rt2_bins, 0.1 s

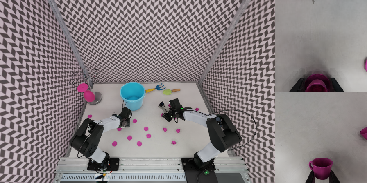R 333 -132 51, 35 38 -85, 73 -69 -1, 21. L 285 191 16, 37 1 -93, -1 -100 -1, 35. Camera -102 65 887, 64 2 -77, 0 -100 -2

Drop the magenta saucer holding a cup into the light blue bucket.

0 128 128 128 128 128 128 213 129 128 130 129 128 128 178
